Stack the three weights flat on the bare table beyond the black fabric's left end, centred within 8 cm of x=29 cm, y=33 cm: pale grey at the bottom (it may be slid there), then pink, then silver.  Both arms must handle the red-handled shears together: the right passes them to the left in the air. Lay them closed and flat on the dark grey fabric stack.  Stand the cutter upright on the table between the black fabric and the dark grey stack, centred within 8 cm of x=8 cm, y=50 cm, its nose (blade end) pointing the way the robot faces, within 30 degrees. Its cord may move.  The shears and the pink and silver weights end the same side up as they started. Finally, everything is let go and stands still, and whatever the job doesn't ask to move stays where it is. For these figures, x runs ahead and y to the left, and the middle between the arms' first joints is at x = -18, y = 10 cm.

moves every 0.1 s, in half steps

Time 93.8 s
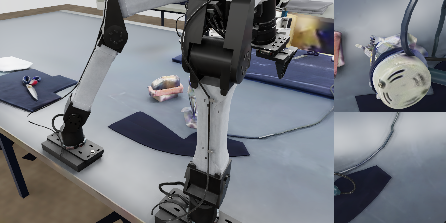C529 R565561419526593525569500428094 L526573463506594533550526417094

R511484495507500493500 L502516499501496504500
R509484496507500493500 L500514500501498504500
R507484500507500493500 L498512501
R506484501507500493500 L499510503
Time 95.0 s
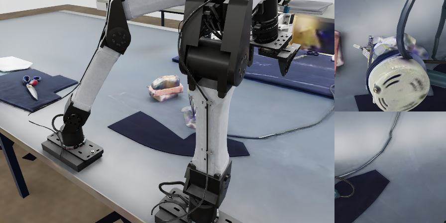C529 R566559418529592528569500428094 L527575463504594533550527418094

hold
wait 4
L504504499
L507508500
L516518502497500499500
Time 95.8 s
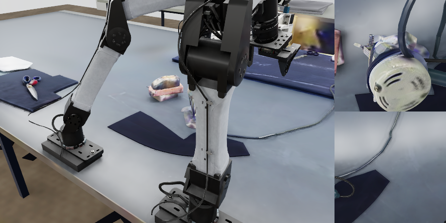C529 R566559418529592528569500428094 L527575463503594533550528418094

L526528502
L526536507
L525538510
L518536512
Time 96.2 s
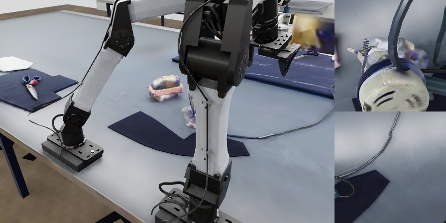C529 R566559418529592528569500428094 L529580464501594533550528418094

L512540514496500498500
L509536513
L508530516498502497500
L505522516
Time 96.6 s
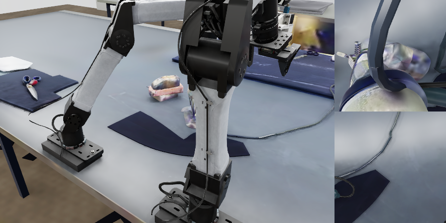C529 R566559418529592528569500428094 L530587464499595533549529418094

L504514517
L504514514498502497500
L503516512
L504510507
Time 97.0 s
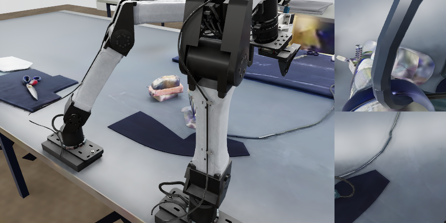C529 R566559418529592528569500428094 L530589466498594533549530418094

L499512506494502499500
L495512503493502500500
L489512502494502502500
L489514502492502503500
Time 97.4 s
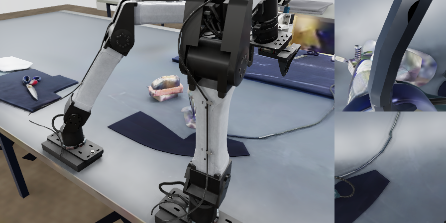C529 R566559418529592528569500428094 L529591466497594533549530418094

L491510501494502502500
L496502501
L497502502
L495502503
L495502503
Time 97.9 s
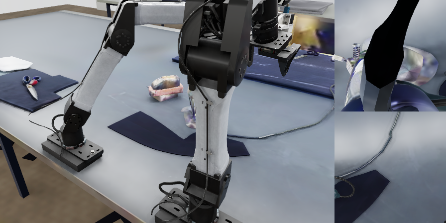C529 R566559418529592528569500428094 L528592466496595532548530418094

hold
L498496501
L502492499
L502492499
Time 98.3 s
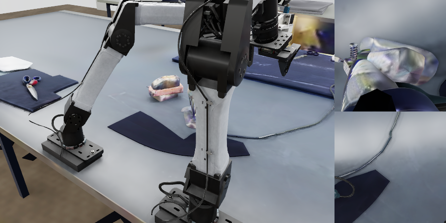C529 R566559418529592528569500428094 L528593467496595530548528417094

L500490500
L500490500
L500490500
L500492500
L500494500
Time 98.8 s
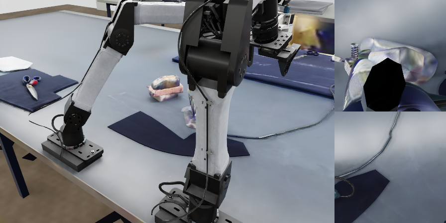C529 R566559418529592528569500428094 L528592467497595530548528417094

hold
hold
hold
L500500500500498500460
L500500500500498500460
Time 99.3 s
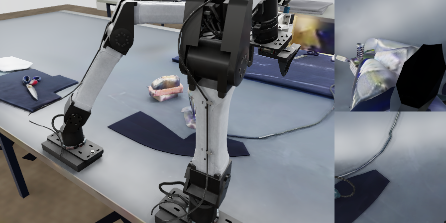C529 R566559418529592528569500428094 L528592467496595532548530417080

L504500495499500498460
L504500495499500498460
L504500495499500498460
L507484503503500493490
L510466508507500488490
L510440512512498485490
L512414514514498481490
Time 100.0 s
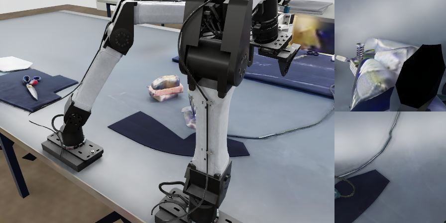C529 R566559418529592528569500428094 L527592467496595531548529417080

L503390512514498481490
L496368515514498481490
L467374519519498482490
L439394516523498485490
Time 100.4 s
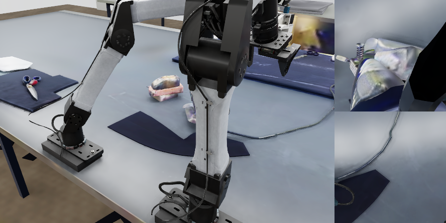C529 R566559418529592528569500428094 L527585465499596527548524416080

L425416514524498489490
L411414511524498486490
L411406514526498481490
L418406518528498474490
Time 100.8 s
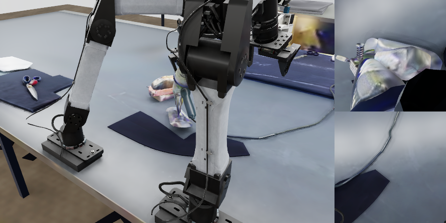C529 R566559418529592528569500428094 L512585461493596525547526416080

L421410521528498474490
L422422523528498477490
L424432524527498480490
L422438535527500482490
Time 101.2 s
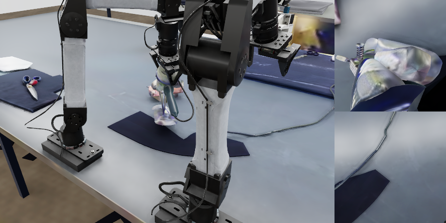C529 R566559418529592528569500428094 L498582458495596526548525416080

L421440547527500482490
L428442555528502481490
L432442567529502483490
L437444575531506485490
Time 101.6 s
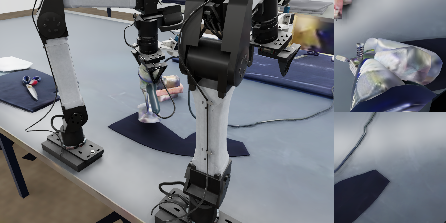C529 R566559418529592528569500428094 L484581462496597526550524417080

L440446580531506485490
L440446583531508485490
L441446582532510486490
L443446581532512486490
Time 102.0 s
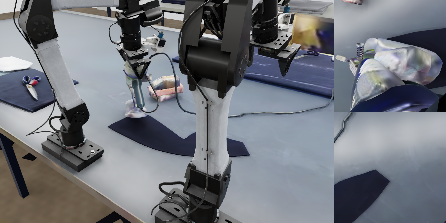C529 R566558418529592528569500428094 L471581469497597526550524417080

L445446584533516488490
L445446587534518490490
L449444589537522490490
L453442596537532490490
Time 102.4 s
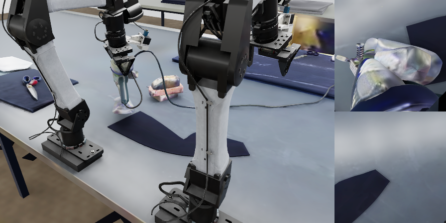C529 R566558418529592528569500428094 L459581475498597525548523415080

L459440601539542491490
L461438607541554492490
L464438612542560494490
L465438614542566494490
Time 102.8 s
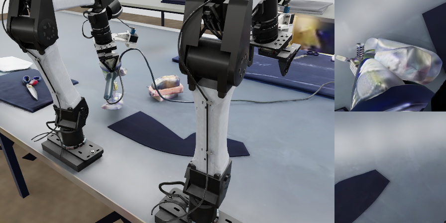C529 R566558418529592528569500428094 L448580483503597524535522409080

L465438617541568497490
L468434622541570497490
L468426626544570495490
L472426621546566494490
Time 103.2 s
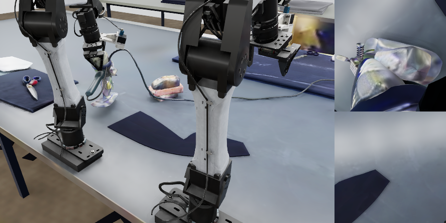C529 R566558418529592528569500428094 L437582493510597520508519402080

L475434610545562492490
L490452590541550492490
L503466573538538492490
L515474562537528490490
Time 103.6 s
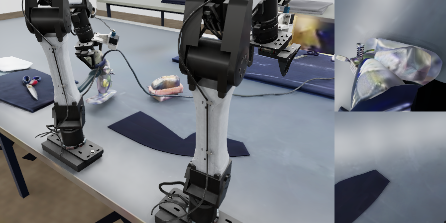C529 R566558418529592528569500428094 L431584500514597520489522403080

L520482556536520488490
L521488553534514487490
L517486551533508488490
L516472554533506488490
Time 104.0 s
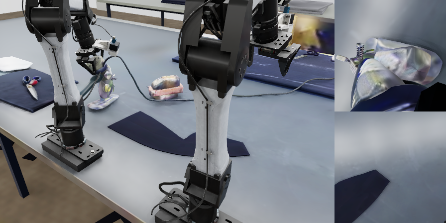C529 R566558418529592528569500428094 L432590501516597520485522404080

L516464557534506490490
L513472544527506490490
L512478533521504491490
L512480528518504491490
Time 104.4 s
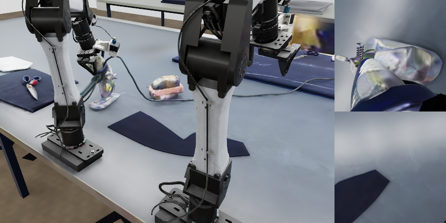C529 R566558418529592528569500428094 L432591502516596523485525404080

L510484522513504491490
L508488516510504493490
L506492513507504493490
L507496510504502495490
L506502506501502494490
L506506501499502496490
L506506501499502496515
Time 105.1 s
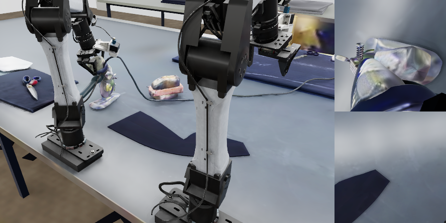C529 R566558418529592528569500428094 L432591503517596523485526405080

L507506503499502496515
L506506501499502496514
L505504504
L504506502
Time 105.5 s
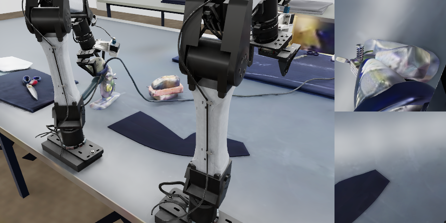C529 R566558418529592528569500428094 L432591503517596523485526405094

L504506502
L503506501
L502506499
L500506500
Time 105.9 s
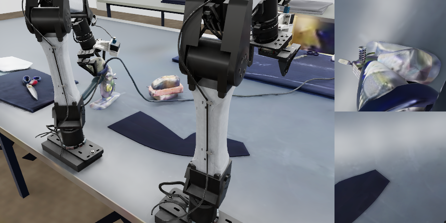C529 R566558418529592528569500428094 L433591503518595524485527405094

L499506498
L499506498
L499506498
L499506498
L497506499
L499506498
L499506498
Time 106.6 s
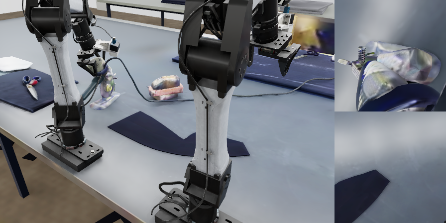C529 R566558418529592528569500428094 L433591503519595524485527405094

hold
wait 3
L499496488494500499500
L499492477490500499500
L496474469489500498500
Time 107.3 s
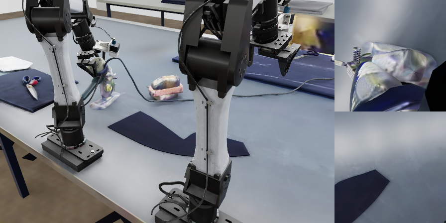C529 R566558418529592528569500428094 L432591501519596521485524404094

L495456470492500498500
L492432474
L491418472
L484396479506502498500
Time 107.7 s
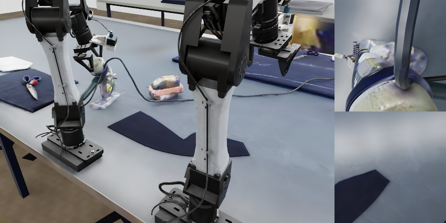C529 R566558418529592528569500428094 L431585500519596519485521403094

L478378488513502501500
L480390484510502501500
L489414476
L497456471
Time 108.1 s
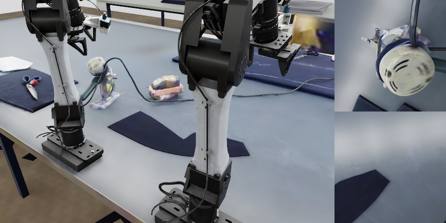C529 R566558418529592528569500428094 L427568500518595526485528405094

L501478476494502499500
L503490483
L502490492
L501490494
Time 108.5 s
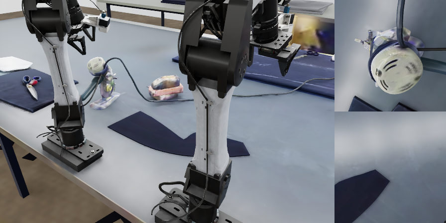C529 R566558418529592528569500428094 L427568497519596523485526405094

L501490497
L502490499
L500490500
L500494500
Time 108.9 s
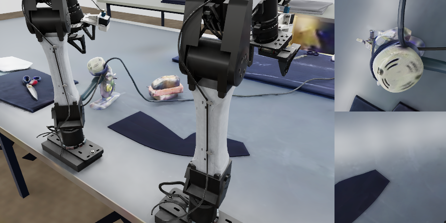C529 R566558418529592528569500428094 L427566497519595523484526405094

hold
hold
hold
hold
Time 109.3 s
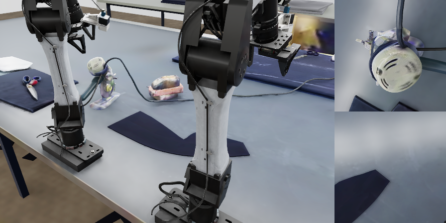C529 R566558418529592528569500428094 L427566497519595523485526405094

hold
hold
hold
hold
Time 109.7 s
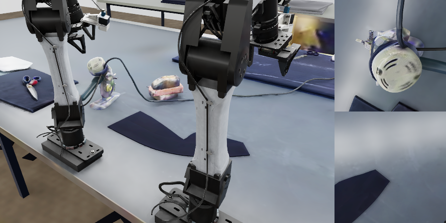C529 R566558418529592528569500428094 L427566497519595523485526405094

hold
hold
hold
hold
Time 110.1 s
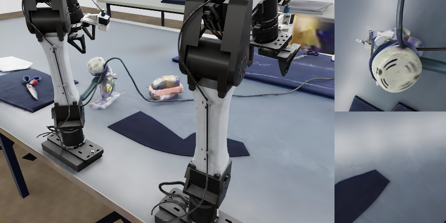C529 R566558418529592528569500428094 L427566497519595523485526405094

hold
hold
hold
hold
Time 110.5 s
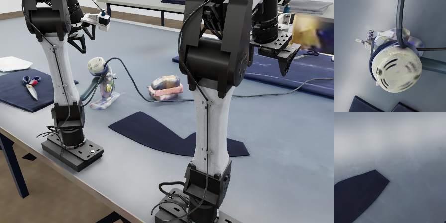C529 R566558418529592528569500428094 L427566497519595523485526405094

done
